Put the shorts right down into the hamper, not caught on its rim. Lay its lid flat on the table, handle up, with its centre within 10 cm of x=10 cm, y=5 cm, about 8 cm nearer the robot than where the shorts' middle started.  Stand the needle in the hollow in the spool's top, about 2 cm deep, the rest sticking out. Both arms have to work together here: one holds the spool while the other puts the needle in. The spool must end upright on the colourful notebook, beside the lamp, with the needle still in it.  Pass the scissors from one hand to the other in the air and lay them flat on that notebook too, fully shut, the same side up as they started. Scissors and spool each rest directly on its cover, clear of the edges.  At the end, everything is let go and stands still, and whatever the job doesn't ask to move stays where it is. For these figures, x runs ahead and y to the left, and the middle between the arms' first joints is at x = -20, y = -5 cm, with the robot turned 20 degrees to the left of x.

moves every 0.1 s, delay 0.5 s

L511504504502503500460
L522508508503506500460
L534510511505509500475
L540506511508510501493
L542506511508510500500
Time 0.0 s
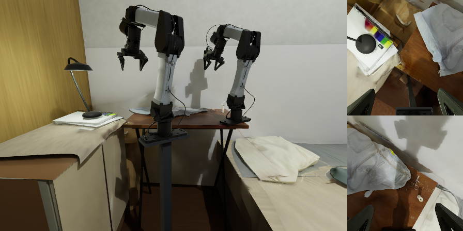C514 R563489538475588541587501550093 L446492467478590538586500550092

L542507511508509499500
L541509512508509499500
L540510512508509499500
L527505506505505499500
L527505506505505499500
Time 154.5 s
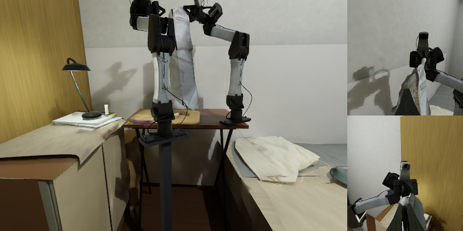C514 R513404506413476457456501590009 L489411500574476562564498423000

hold
hold
hold
hold
hold
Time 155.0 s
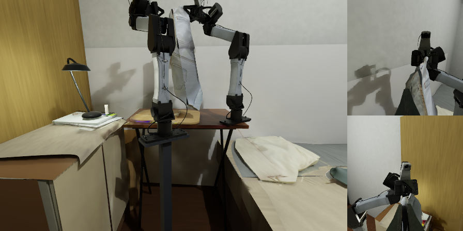C514 R513404506413476458456501590009 L488412500574476563565497424000

hold
hold
hold
hold
hold
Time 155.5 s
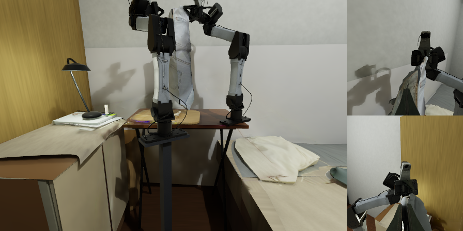C514 R513404506413476458456501590009 L488412500574477563565497424000

hold
hold
hold
hold
hold
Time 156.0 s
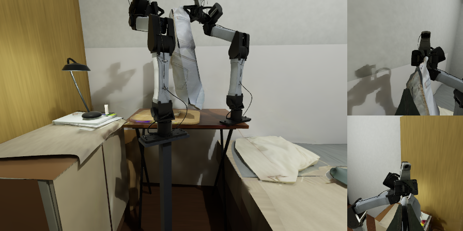C514 R513404506413476458456501590009 L488412500574477563565497424000

hold
hold
hold
hold
hold
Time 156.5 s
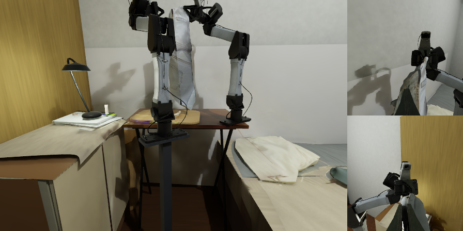C514 R513404506413476457456501590009 L488412500574477563565497424000

hold
hold
hold
hold
hold
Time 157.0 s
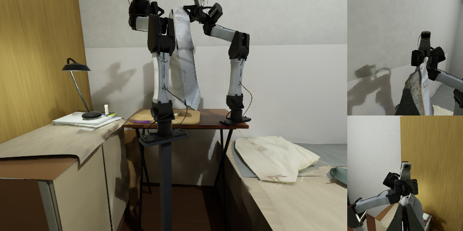C514 R513404506413476457456501590009 L488412500574477563565497424000

hold
hold
hold
hold
hold
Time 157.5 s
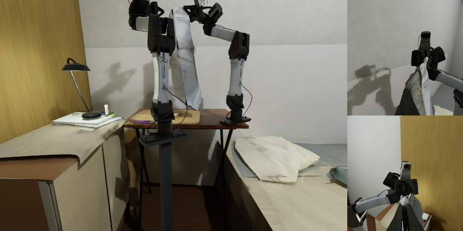C514 R513405506413476457456501590009 L488412500574477563565497424000

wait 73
L501500500500501499540
L501500499500502499540
L501500500500503498540
L500501501499504497540
L501501501498505497540
L502500500498506496522
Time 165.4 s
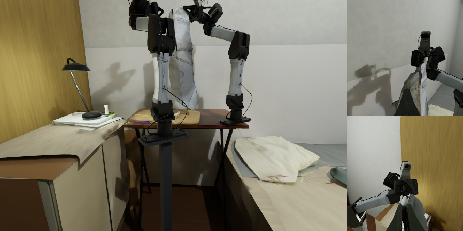C514 R513404506413476457456501590009 L488412500574476563564498424017

L502499498498505497507
L503498498497505496500
L503498498498504497500
L503498498499502498500
L502498499
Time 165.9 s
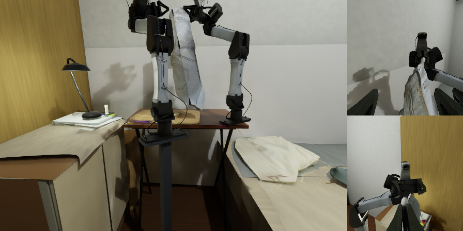C514 R513404506413476457456501590009 L488412499577474559561501421089

L502498499
L502498499
L502498499
L501498499
L501498499
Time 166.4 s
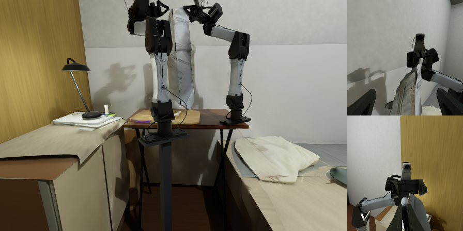C514 R513404506413476457456501590009 L489412499578473557558498419090

L501498499
hold
hold
hold
hold
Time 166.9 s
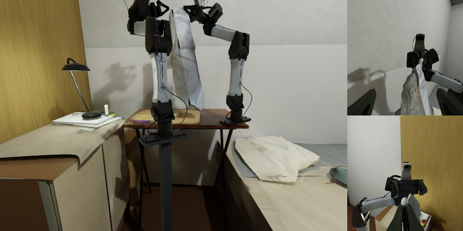C514 R513404506413476457456501590009 L488412499578473557558497419090

hold
hold
hold
hold
hold
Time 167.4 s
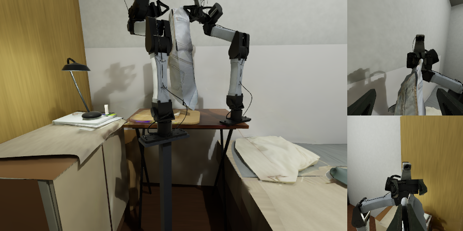C514 R513404506413476457456501590009 L488412499578472557558497419090

hold
hold
hold
hold
hold
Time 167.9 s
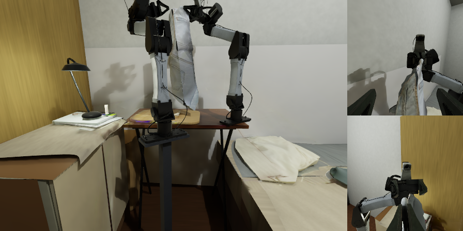C514 R513404506413476457456501590009 L488412499578472557559498419090

hold
hold
hold
hold
hold
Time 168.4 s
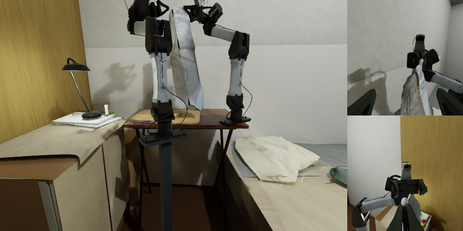C514 R513404506413476457456501590009 L488412499578472557558498419090

hold
hold
hold
hold
hold
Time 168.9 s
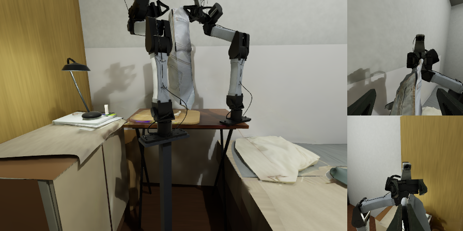C514 R513404506413476457456501590009 L488412499578472557558498419090

hold
hold
hold
hold
hold
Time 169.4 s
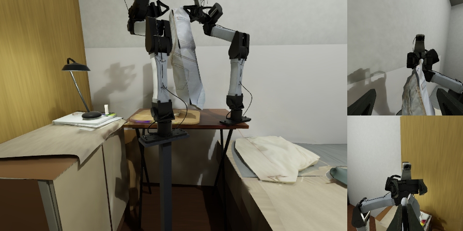C514 R513404506413476457456501590009 L488412499578472557558498419090

hold
hold
hold
hold
hold
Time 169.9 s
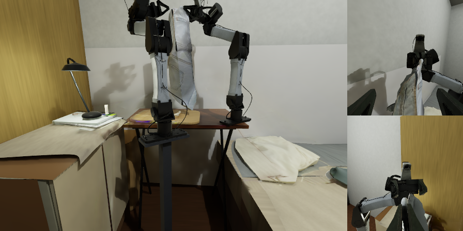C514 R513404506413476457456501590009 L489412499578472557558498419090

hold
hold
hold
hold
hold
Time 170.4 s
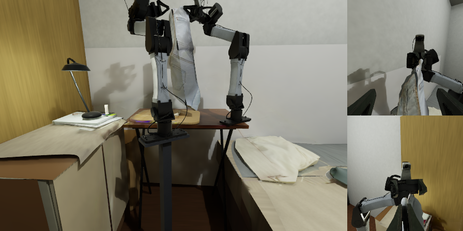C514 R513404506413476457456501590009 L489411499578472557558498419090

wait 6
L507500503
L515500506
L523500507503500502500
L525501507506499504500
L515503507507497504500
L510505510507496503500
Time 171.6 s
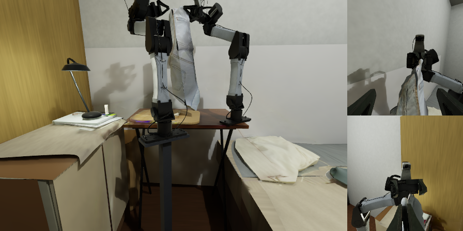C514 R513404506413476457456501590009 L489412500577473557558495419090

L508506512505497502500
L510507512503498502500
L506507511503498501500
L505504508504497502500
L505504507503498501500
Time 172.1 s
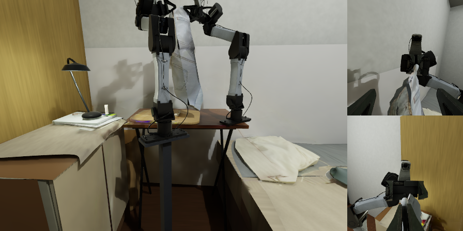C514 R513404506413476457456501590009 L499410501579473556556495418090

L506504507
L506503506
L506503507
L505502505
L502501503
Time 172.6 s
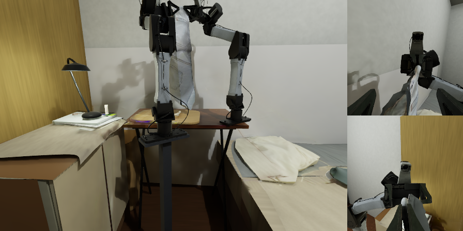C514 R513404506413476457456501590009 L503411504579473556557496418090

hold
hold
hold
hold
hold
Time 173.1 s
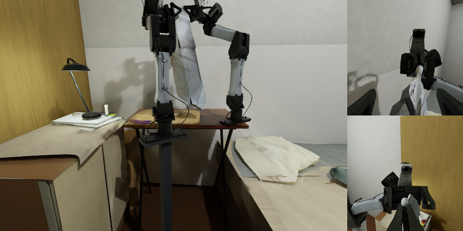C514 R513404506413476457456501590009 L506412506578473556557496418090

hold
hold
hold
L500501501499499500460
L500501501499499500460
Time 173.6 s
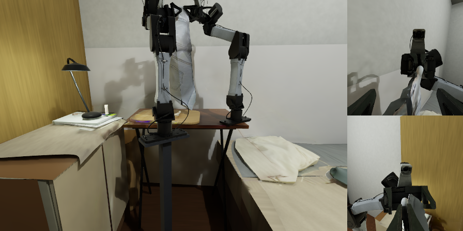C514 R513404506413476457456501590009 L506412506578473556558497418090

L500500500500500500460
L501499499501500500460
L501500499500501500460
L498502503498500499465
L498502503498500499466
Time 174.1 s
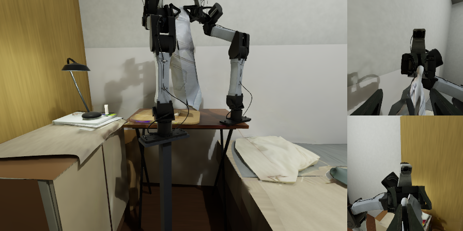C514 R513404506413476457456501590009 L505412506578473557558497419051

L499502503499500499466
L499502503499500499466
L498502503
L499502503
L499502503
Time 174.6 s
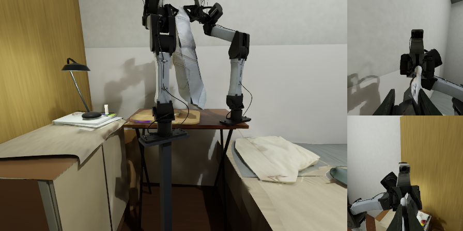C514 R513404506413476458456501590009 L506411505578473556558499419035

L498502503
L499502503
L499502503
L499502503
L499502503
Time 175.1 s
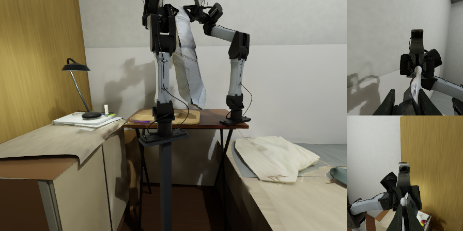C514 R513404506413476458456501590009 L506411505578473556558499419035

L499502503
L499502503
L499502503
L499502503
L499502503
L499502503
L499502503
L499502503
L499502503
L499502502
L499502502
L499501502
L499501501
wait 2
R500500500500500500490
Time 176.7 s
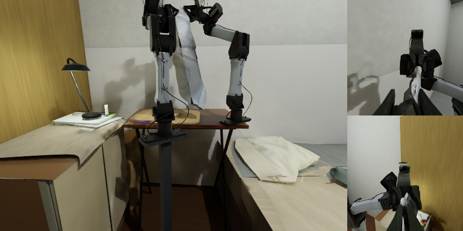C514 R514404506412476458456501590009 L506412505578473556558498418035

hold
R500500500500500500492
R500500500500500500492
R500500500500500500492
hold
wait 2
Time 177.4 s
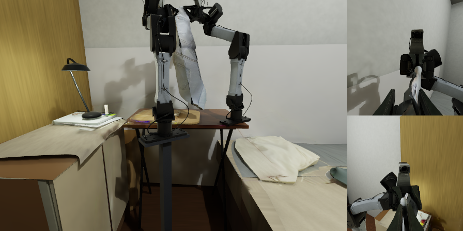C514 R513405506412477458456501590009 L506412505578473556558498418035

hold
L500500501500500500509
hold
hold
L500500500500500501509
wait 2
L499499497
L497499496
L497499494
L496500494
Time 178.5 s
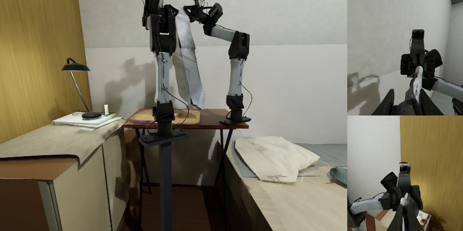C514 R514405506412477458456501590009 L506412506578472556558498419037

L494500492
L493500491
L492500490
L491500489
L491500488
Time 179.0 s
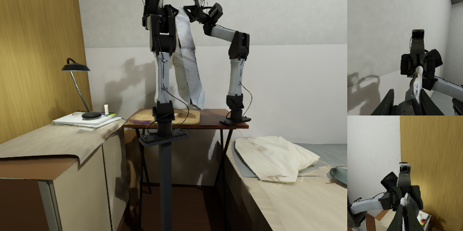C514 R514405506412477458456501590009 L506412506578472556558498418038

L491500487
R502498501 L491499485
R503497501 L491498483
R504496501 L492497484
R504496502 L493497485
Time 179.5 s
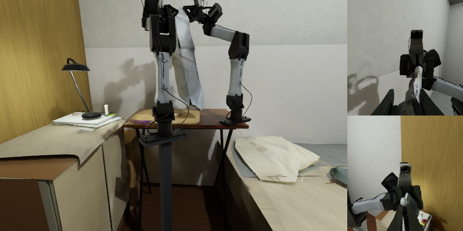C514 R513405506413477456455501589009 L505412505579472555557498418038

R504496502500503502492 L493496486
R504495502500503502492 L494496486
R504495502500503502492 L494496486
R505494501501503502492 L496496485501499502500
R505494501501503503492 L496495485502499502500
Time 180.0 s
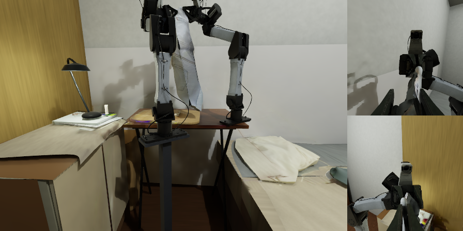C514 R512406505413478455454502589009 L504413504579472555556496417038

R506493501502503503492 L497495485502499503500
R506493501502503503492 L497494485502499503500
R506493501502503503492 L497494485502499503500
R506493501502503503492 L497494485502499503500
R506493500502503503492 L498494485502499503500
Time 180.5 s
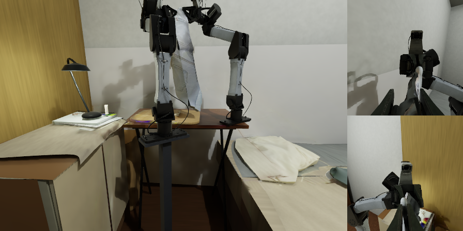C514 R512406506413479456454504589009 L503413504578472556557495418038

R506493500502503503492 L498494485502499503500
R506493501502503503492 L496494484502499503500
R506493500502503503492 L494494483502499503500
R506493500501503503492 L493494482502499503500
R506493500501502503492 L492495482502499503500
R506493500501502503492 L492496483501499503500
R505493501500502502492 L493496483501500503500
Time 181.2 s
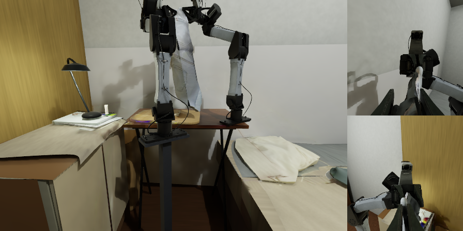C514 R512406506413479455454503589009 L503413504578472556557494418038

R504494501 L493498484500500503500
R503494499 L496498484500501503500
R502496496 L502498485500502503500
R502497496 L504498486500502504500
R501499497 L505498487501502504500
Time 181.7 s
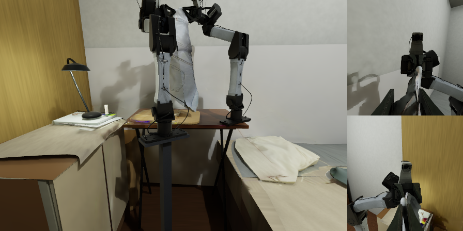C514 R513406507413478457455501589009 L499412503577471557559496419036

L505498487501502505500
L505498487501502504500
L505497486502502505500
L505497487502501504500
L505496489502501503500
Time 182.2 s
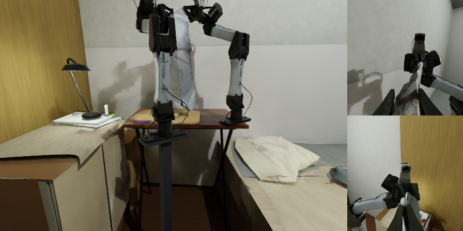C514 R513404506413477458456501590009 L497412502576471558559494419035

L505495491502500502500
L504495491
L503494492
L503496495
R498502502 L503497497
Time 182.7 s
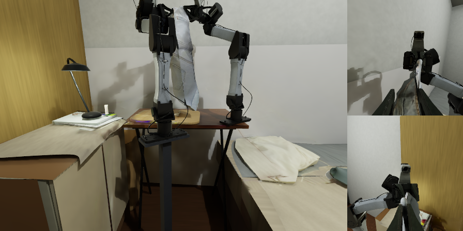C514 R513404506413477458456501590009 L497413501578473557558495418036

R498502503 L502498498
R498502503 L502498498
R498502503 L502498498
R498502503 L501498499
R498503503
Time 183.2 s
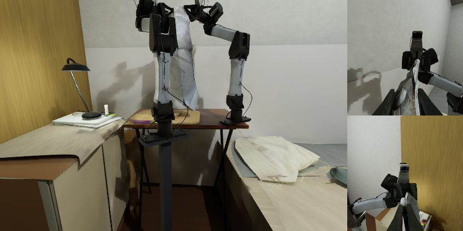C514 R514404505413477457456501590009 L498412500578473557558496419036

R498503503
R498503503
R498503503
R498503503
R498503502
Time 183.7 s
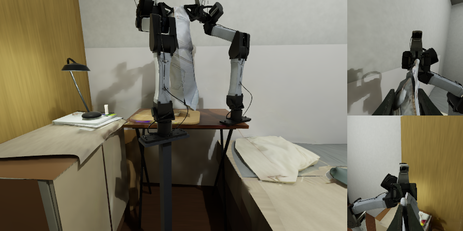C514 R514404505413477457456500590009 L498412499578473557558496419035

R498502502
R498503503
R498502503 L494498496501500500540
R498502503 L488498494501500500540
L485501497497501498524
R502498496 L483505503492501497506
R503497495 L483508508490502496500
R503497495 L482511512490501496500
R503497495 L481512514490501496500
R503497495 L481511514491501497500
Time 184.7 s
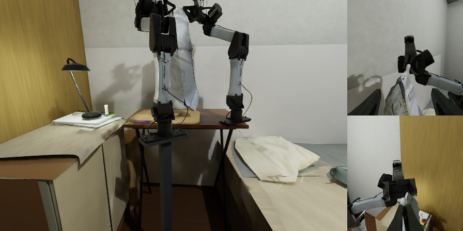C514 R513405507412477457456502590009 L497409494578470555559506419077

R504496495501501504492 L484511514491501497500
R504496495500501506492 L487511515491501496500
R503495497498501508492 L489511515492501497500
R501494501494500509492 L489510514494500498500
R499494503492500509492 L489510515494500498500
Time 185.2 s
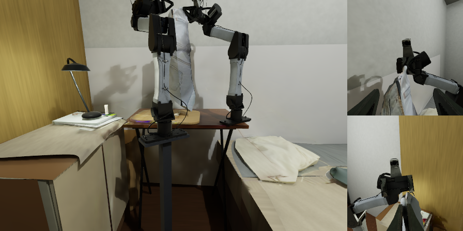C514 R512405507412477458456503590009 L494408492579471555558506419080

R497495504490500509492 L489510515495500498500
R498494503490500509492 L491509513495500498500
R500492501491500510492 L494506507497500499500
R501490501492500511492 L498502502
R501490500492500511492
